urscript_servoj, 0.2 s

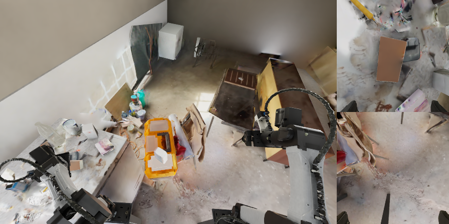R joints -13 77 98 -83 -6 -12, 278 -356 318, 48 -1 -88, 1 -100 1, 93. L joints 56 66 49 -41 1 -58, 163 553 155, 31 44 -84, 83 30 46, 76. Camera -59 24 865, 66 3 -75, 5 -100 1
servoj([-0.2195, 1.3466, 1.7130, -1.4487, -0.0963, -0.2060]) # right
rq_move(0) # right
servoj([0.9840, 1.1439, 0.8600, -0.7167, 0.0132, -1.0076]) # left
rq_move(48) # left

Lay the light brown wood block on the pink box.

servoj([0.9984, 1.1889, 0.8145, -0.6247, 0.0768, -1.0089]) # left
rq_move(47) # left
